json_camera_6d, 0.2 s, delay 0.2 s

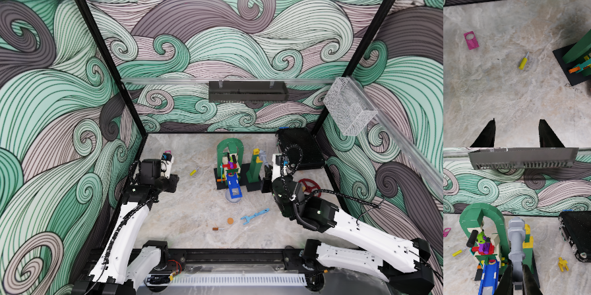R 173 78 679, -15 -56 81, 99 -7 13, 10. L -214 133 782, 14 -4 99, 98 13 -14, 45. Camera 887, 0 -64 -76
{"right": {"position": [0.173, 0.078, 0.679], "rotation": [0.020, -0.825, -0.565, 0.989, -0.066, 0.132], "gripper": 0.010}, "left": {"position": [-0.214, 0.133, 0.782], "rotation": [0.127, -0.990, -0.055, 0.982, 0.134, -0.136], "gripper": 0.045}}

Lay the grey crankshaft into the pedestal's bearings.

{"right": {"position": [0.177, 0.087, 0.696], "rotation": [-0.039, -0.808, -0.587, 0.998, -0.061, 0.017], "gripper": 0.000}, "left": {"position": [-0.263, 0.165, 0.777], "rotation": [0.145, -0.976, 0.161, 0.988, 0.134, -0.075], "gripper": 0.046}}
